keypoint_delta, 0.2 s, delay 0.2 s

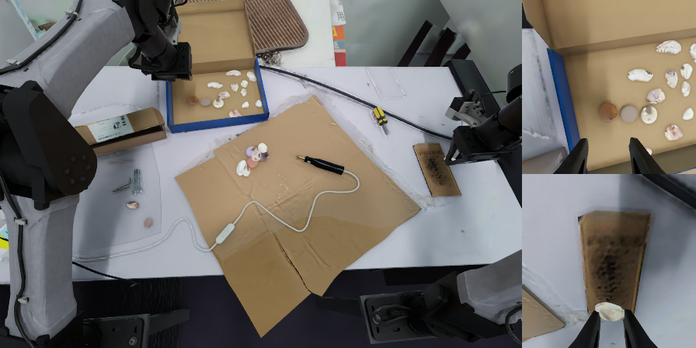R 465 498 279, -1 100 -1, 100 1 9, 23. L -182 460 481, 8 92 39, 100 -8 -2, 40. Camera 564, 3 90 43, 100 -3 0

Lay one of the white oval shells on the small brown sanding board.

R518532504507501503499500501 L500500500496500500505500500
